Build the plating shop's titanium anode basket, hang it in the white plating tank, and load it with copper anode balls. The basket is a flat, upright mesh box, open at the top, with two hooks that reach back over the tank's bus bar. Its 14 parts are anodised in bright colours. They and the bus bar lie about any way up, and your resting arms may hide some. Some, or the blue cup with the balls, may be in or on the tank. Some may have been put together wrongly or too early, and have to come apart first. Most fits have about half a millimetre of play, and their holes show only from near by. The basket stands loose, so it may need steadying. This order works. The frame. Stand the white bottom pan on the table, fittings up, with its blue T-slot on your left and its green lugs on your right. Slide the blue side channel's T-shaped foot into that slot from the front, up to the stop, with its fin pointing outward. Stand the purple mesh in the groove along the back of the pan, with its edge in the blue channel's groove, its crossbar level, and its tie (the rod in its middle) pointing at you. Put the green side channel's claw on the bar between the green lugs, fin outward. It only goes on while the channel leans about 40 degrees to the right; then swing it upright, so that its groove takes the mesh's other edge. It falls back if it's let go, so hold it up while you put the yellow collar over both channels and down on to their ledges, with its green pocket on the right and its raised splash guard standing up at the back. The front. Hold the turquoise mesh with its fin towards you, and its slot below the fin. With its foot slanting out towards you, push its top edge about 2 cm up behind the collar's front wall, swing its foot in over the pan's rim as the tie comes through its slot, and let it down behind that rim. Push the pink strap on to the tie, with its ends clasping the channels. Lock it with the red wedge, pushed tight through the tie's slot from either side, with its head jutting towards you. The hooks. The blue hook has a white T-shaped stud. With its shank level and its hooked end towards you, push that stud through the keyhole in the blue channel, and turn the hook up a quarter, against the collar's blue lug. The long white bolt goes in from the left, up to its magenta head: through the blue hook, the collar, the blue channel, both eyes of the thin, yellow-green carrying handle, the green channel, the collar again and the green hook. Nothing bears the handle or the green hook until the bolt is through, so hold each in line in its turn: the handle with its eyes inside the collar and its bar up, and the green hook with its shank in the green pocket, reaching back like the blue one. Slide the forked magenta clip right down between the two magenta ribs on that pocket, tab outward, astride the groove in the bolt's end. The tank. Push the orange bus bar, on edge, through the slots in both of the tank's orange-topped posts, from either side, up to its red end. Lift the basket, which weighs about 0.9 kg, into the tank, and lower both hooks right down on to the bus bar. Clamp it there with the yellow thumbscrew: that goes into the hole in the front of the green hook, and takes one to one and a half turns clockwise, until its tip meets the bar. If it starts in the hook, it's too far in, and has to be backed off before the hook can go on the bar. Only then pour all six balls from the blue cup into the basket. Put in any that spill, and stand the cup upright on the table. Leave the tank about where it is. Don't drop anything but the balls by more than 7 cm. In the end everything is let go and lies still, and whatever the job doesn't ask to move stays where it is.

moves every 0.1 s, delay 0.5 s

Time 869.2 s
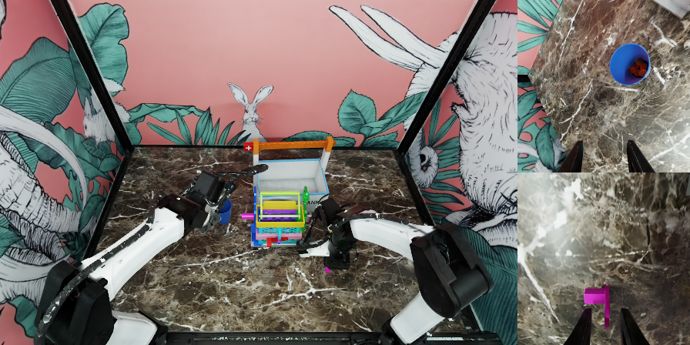C550 R557718344499600499514501599026 L460685371488579560564552444038

R509482503503510502500 L526511489501491493500
R512481503503513502500 L528510489502490492500
R515479503504516502500 L536512486502490491500
R511482503504513502500 L529508489502492491500
